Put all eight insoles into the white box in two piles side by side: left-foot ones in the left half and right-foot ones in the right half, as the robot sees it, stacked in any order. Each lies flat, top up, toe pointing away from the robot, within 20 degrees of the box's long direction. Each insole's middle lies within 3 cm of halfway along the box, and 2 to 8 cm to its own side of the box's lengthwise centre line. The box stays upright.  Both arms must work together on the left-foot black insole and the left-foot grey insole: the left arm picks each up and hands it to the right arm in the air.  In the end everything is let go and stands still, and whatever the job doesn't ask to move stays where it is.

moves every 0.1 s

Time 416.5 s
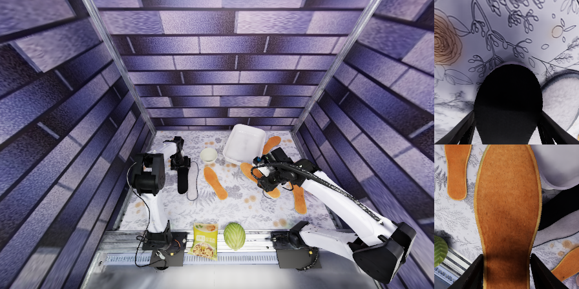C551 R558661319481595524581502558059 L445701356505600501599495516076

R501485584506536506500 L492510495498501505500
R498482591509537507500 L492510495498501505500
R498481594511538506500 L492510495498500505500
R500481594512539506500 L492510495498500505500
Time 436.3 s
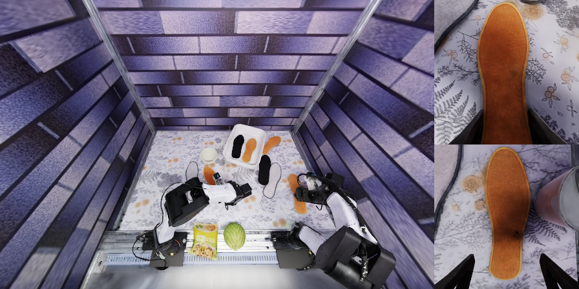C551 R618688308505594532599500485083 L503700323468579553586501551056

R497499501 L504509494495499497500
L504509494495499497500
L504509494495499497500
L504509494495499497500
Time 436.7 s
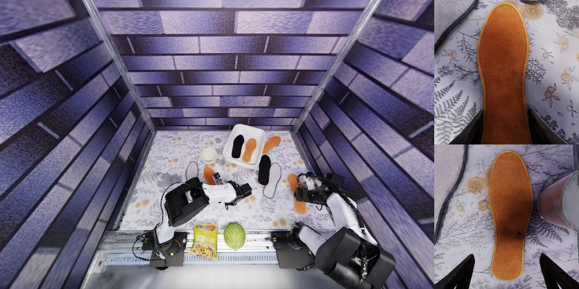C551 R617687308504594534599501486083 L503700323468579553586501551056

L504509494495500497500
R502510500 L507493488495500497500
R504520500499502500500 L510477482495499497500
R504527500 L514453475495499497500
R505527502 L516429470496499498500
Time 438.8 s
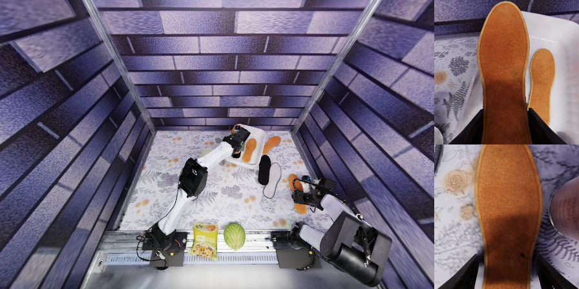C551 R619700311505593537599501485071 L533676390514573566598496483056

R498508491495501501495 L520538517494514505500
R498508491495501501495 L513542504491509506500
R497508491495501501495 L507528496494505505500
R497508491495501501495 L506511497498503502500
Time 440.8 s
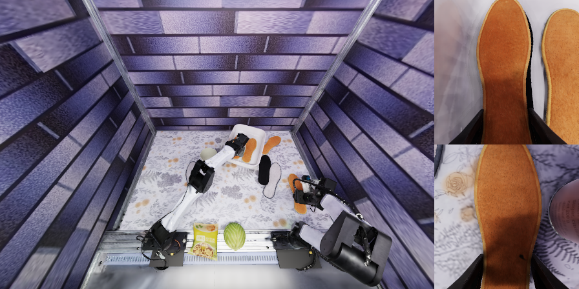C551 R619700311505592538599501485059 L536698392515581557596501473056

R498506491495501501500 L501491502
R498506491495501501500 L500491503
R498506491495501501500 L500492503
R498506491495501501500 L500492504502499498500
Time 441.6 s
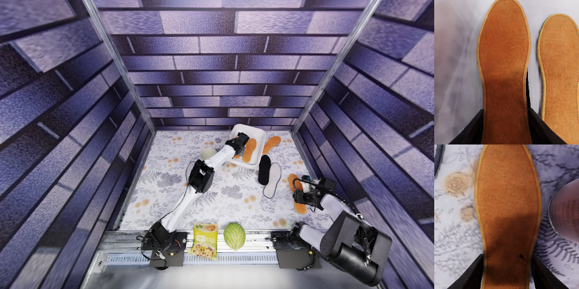C551 R619700311505592538599501485059 L536695392515581557596501473056

R498506491495501501500 L500501502
R498507491495501501500 L500501502
R498506491495501501500 L499502501
R498506491495501501500 L499503500
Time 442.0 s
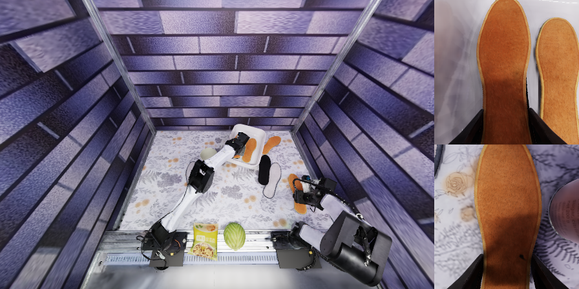C551 R619700311505592538599501485059 L537695392516580558596500473056

R498506491495501501500 L499503499
R498506491495501501500 L499502499
R498506491495501501500
R498506491495501501500
R498507491495501501500
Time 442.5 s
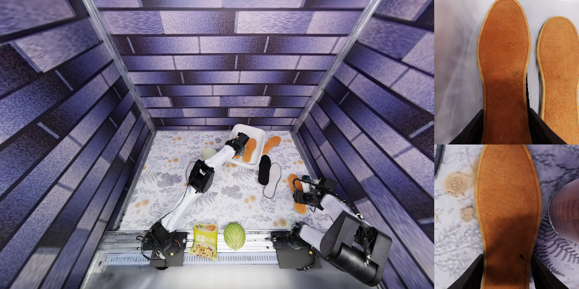C551 R619700311505592538599501485059 L537695392516580558596500473056

R492490495495501501500 L499502500500500501516
R486474498495501501500 L499504500500500501516
R479449502495502501500 L499486495500500500510
R477428509498502500500 L499467491
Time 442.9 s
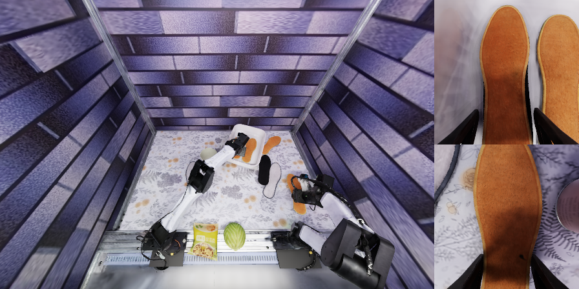C551 R614693311504594533599500488059 L536695392516580557596500473071

R486413510501504500500 L498438490505500497500
R491412502500505501500 L499416491509500494500
R484425509498507503500 L479420484507496494522
R473437522499507503500 L460435478503493496522
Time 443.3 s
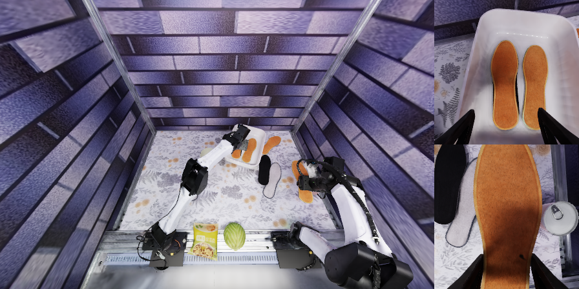C551 R611666317506593535599499486059 L534670388520575563596496474087

R460460541500508504500 L437470471494489501512
R458476552501511503500 L428492471489487504500
R459485561504515502500 L419508472485486505500
R461486568507516502500 L416516468481486506500
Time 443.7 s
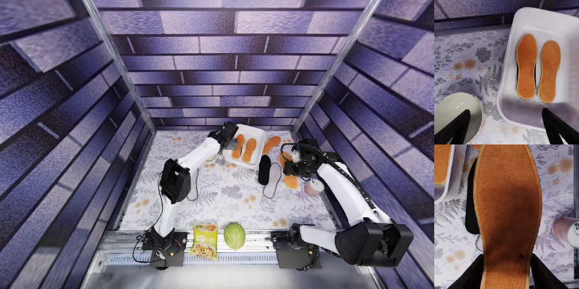C551 R595662332504596529599500485059 L511662378511580559599496487093

R462483574511517501500 L418515463480486505500
R461480579514517501500 L421512460479487504500
R459480580514516501500 L422512457479488503500
R458480580514515502500 L422513455478488502500
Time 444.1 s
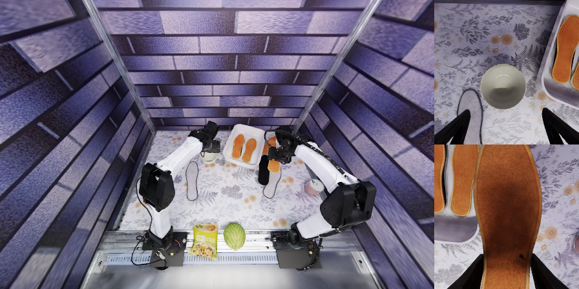C551 R581662355508594532597501475059 L484662368500588547600498503093

R458481578513514502500 L425527455477488501500
R458482576512514502500 L430538457478489501500
R461489568510513501500 L450559465481493500500
R464497561508512500500 L469571474485497500500
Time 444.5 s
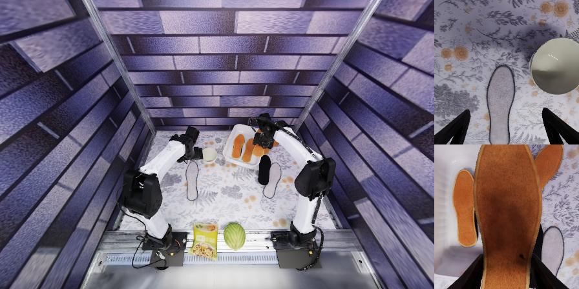C551 R566662379510591539594504466059 L461673356493595529598501519093

R473512545504510499500 L489564487491501499500
R480523535502508499500 L500550499496503498500
R489530519500506499500 L504530507499503498500
R494531513500505499500 L505522506498503499500
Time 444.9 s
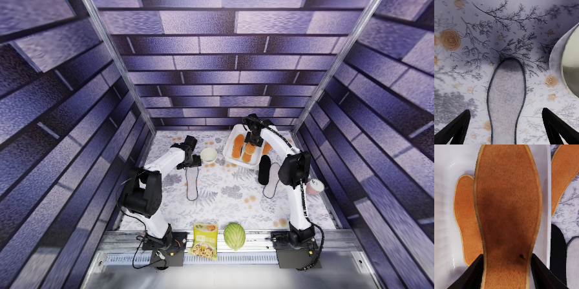C551 R560673388513592536592502461059 L459684354494596528598500519093

R496529510502504499500 L503518502497502500500
R496532510502503499500 L502517498495502500500
R496535510502502499500 L501518495494502500500
R495536512 L500518494493502500500
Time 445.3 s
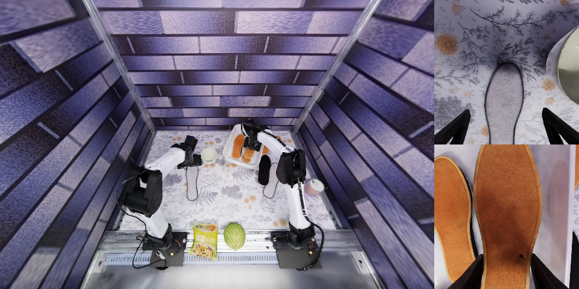C551 R560686388516594531591498459059 L460685355495596529598500518093

R495528512504501500500 L500515494494502501500
R494520513505501500500 L500510495496501501500
R494512514506501501500 L499504497
R495510512506501501500 L500501498
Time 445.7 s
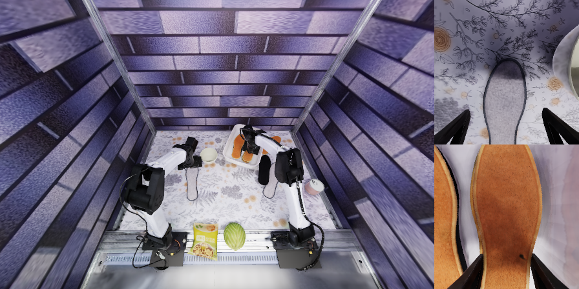C551 R560694388516594530591498459059 L460688354495597525599501517093

R495505510506501501500 L500501498
R495501510505501501500 L500500498
R495497510505501500500
R495495510505501500500
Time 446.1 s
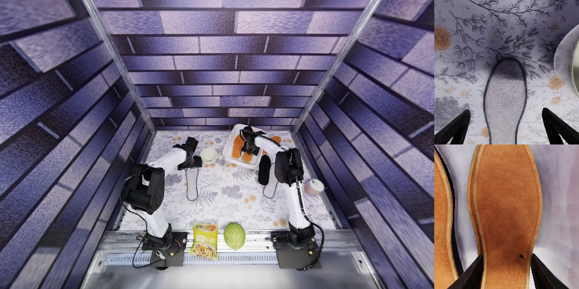C551 R560696388516594531591498459059 L460688354495597525599501517093

R495495509505501500500
R496495509505501500500
R496495508504501500500
R497496506
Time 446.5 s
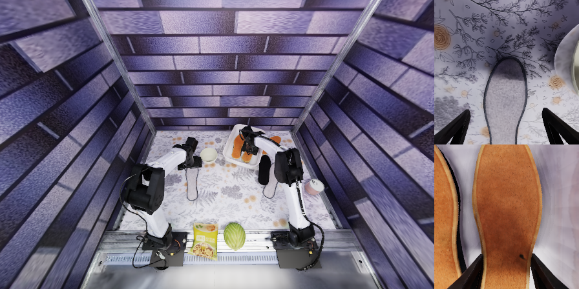C551 R559696390516593533591499459059 L460689354495597524599501517093

R499496504
R500496503
R500496502
R500497502
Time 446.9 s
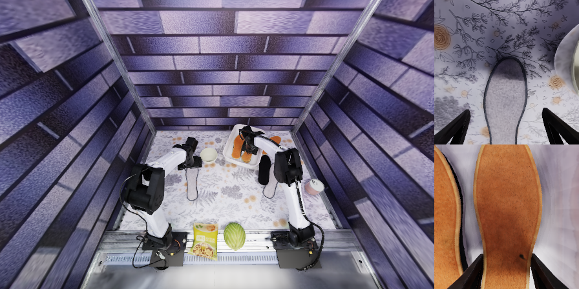C551 R559696391516593534591499458059 L460689354495597524599501517093

R500497501
hold
hold
hold
R500501499500500500516 L499509500496503499500
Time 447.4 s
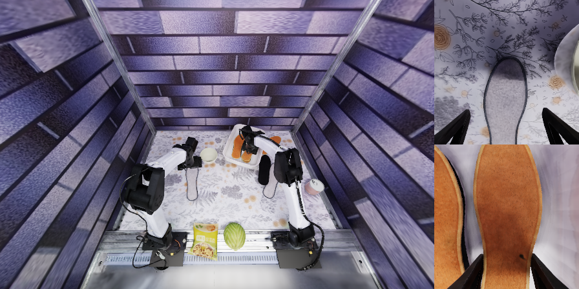C551 R559695391516592534591500458062 L460689354495597524599501517093

R500502499500500500516 L498519500492505498500
R496484497500500500510 L499525500492506498500
R493466494 L499526500494505498500
R492441492 L501518501498504498500
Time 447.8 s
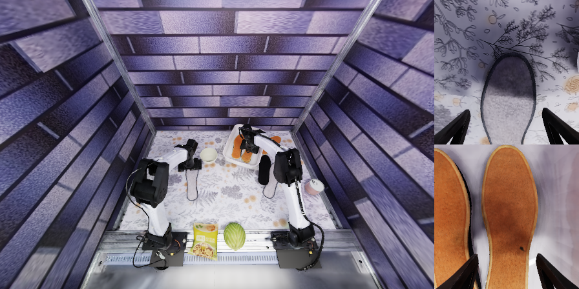C551 R557691391516592535591501458074 L459697353496599516599502513093

R494423489 L502514502500503498500
R507432463496501500518 L501512501
R519452437493502500518 L501512500
R528481411488502499510 L500511499
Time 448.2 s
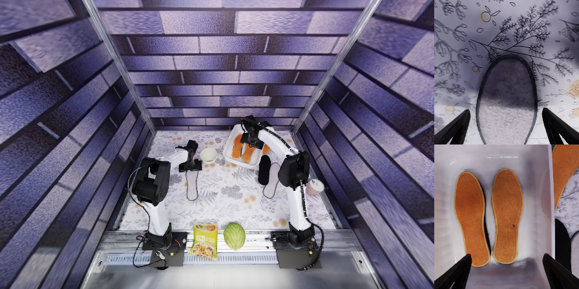C551 R559672382516592535591500457091 L460699353497599516599502511093

R527488410491502501500 L500510500
R522491416496502504500 L500509499
R518493422499502505500 L500509499
R517495424499502506500 L500508499
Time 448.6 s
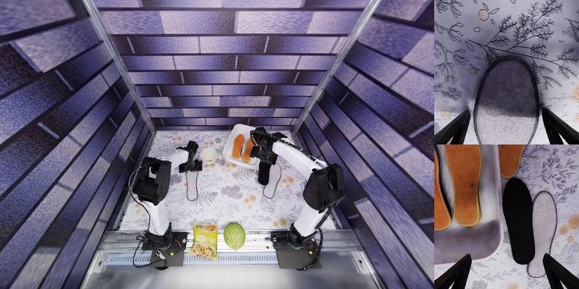C551 R569670353518595526589495455092 L460701354497599516599501511093

R516496424499502506500 L500507499
R517504423498502506500 L500507498499500499495
R517513422497502505500 L499507497499500499495
R514532436496502505500 L499507497499500500495
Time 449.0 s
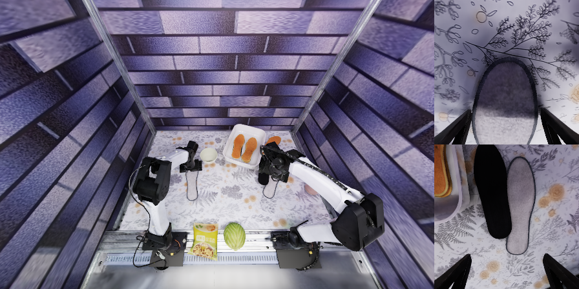C551 R575670332516596525589497454092 L460701354498599517599501511089

R510548450497501504500 L498507497499500500495
R503550473498501504500 L498507497499500500495
R497543488500500504500 L498507496499500500495
R493522502503500505500 L498507496498500500495
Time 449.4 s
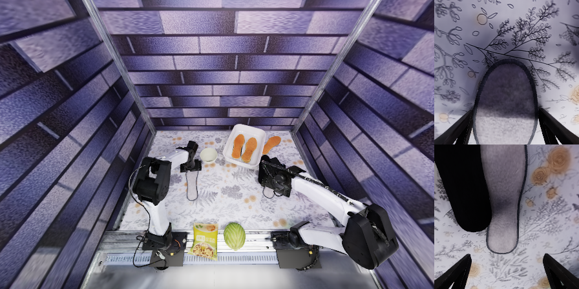C551 R579685319516597521588496452092 L460701354498598518599500511083

R493511503503500504500 L499507496498500500495
R495506500501500503500 L499507495498500500495
R497506496 L499507495498500500495
R498506493498499502500 L499507495498500500495
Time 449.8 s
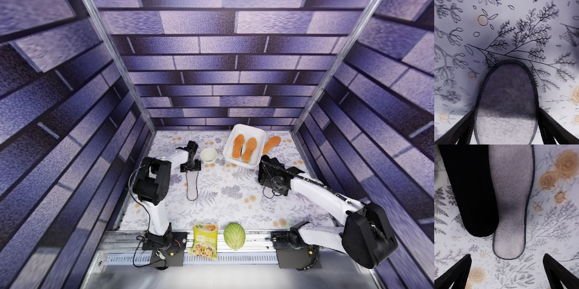C551 R578686321514596524588500452092 L460701355497598518599500511080

R499507492497499502500 L499507495498500500507
R499506492497499501500 L499506495
R499503495 L499506495
R500500498 L499506495
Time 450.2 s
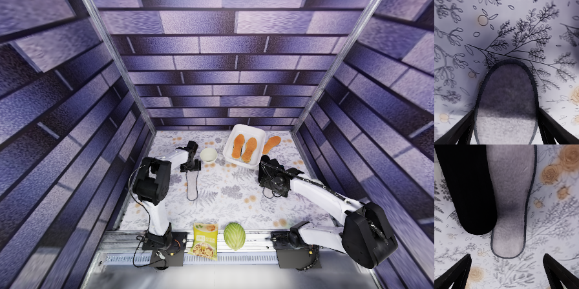C551 R578688319513597522588499452092 L460701355497598518599500511079

L499507495
L499507495
L499506495
L499506495
R502509500 L499507495
R503519501 L499507495
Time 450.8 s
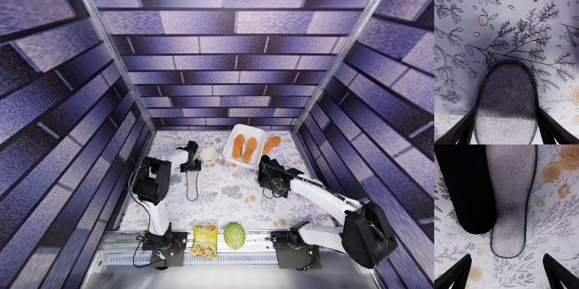C551 R578689319513597521588499453092 L460701355497598518599500511079

R503526502 L499506495
R501527505 L499506495
R499521508 L499507495
R499516509503501501500 L499506495
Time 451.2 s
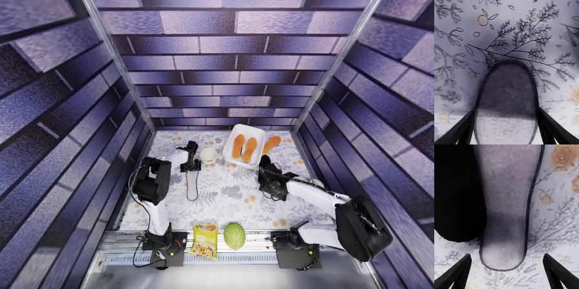C551 R578697317513597520588497453092 L460701355497598518599500511079

R499511510503501501500 L499507495
R499509508503501501500 L499507495
R500507507 L499507495
R500507505 L499506495
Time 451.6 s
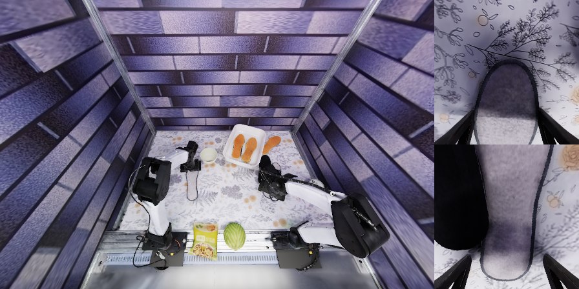C551 R578699318513597521588499453092 L460701355497598518599500511079

R501507505 L499507495
R501507504 L499507495
R501506503500501500495 L499506495
R502507501499501500495 L499507495
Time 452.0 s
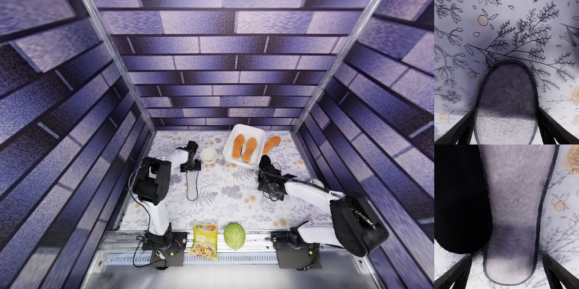C551 R577700319512597523588500453089 L460701355497598518599500511079

R503506500499501499495 L499507495
R503506499499501499495 L499507495
R503506499499501500495 L499507495
R502506499498501500495 L499507495
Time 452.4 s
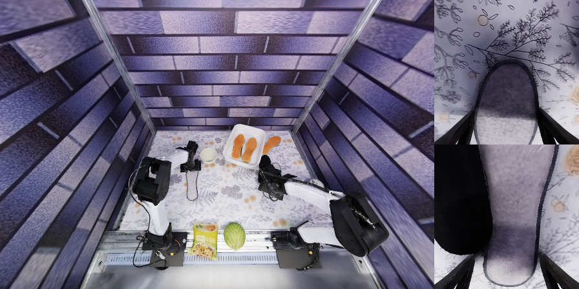C551 R578700320512596524588501453083 L460701355497598518599500511079

R502506498498501500495 L499506495
R502506498498500500495 L499507495
R501506498498500500495 L499507495
R501506497498500500495 L499506495
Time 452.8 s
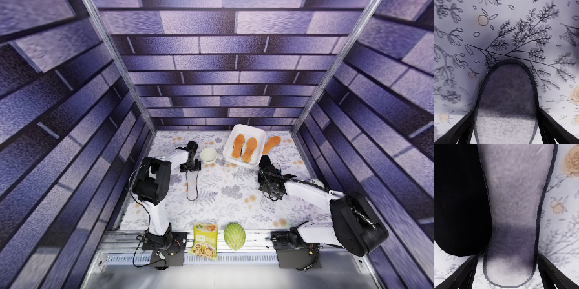C551 R578700320512596524588501453076 L460701355497598518599500511079

R501506497498500500495 L499506495
R501506497498500500495 L499507495
R501506496497500500495 L499507495
R501506496497500500495 L499507495
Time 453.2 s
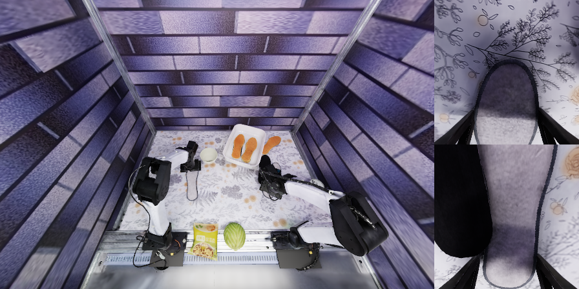C551 R578700320513596525588501453070 L460701355497598518599500511079

R501506496497500500495 L499506495
R500506495497500500495 L499507495
R500506495497500500495 L499507495
R501506495497500500495 L499507495
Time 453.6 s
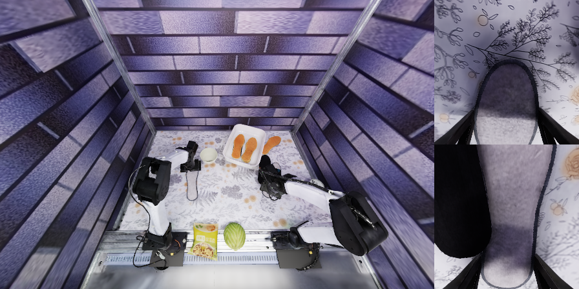C551 R578700321513596525588501453065 L460701355497598518599500511079

R501506495497500500495 L499507495
R503502488497500500495 L499506495
R506498481497500500507 L499507495
R506480481497500500500 L499507495
